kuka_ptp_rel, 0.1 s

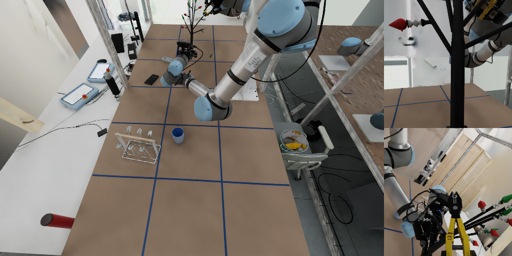R joints 17 -81 151 -48 72 -22, 320 -116 548, 54 79 -29, 74 -28 61, 30. L joints -45 -136 -72 -209 -137 -34, 421 18 369, -26 -95 -17, -96 26 0, 15. Camera 373 1108 1006, 2 -57 -82, -100 -4 0

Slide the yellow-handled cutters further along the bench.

R: PTP_REL {A1 -0.36, A2 -0.07, A3 0.16, A4 -0.21, A5 -0.80, A6 0.04}
R: GRIP(4.7)
L: GRIP(0.0)
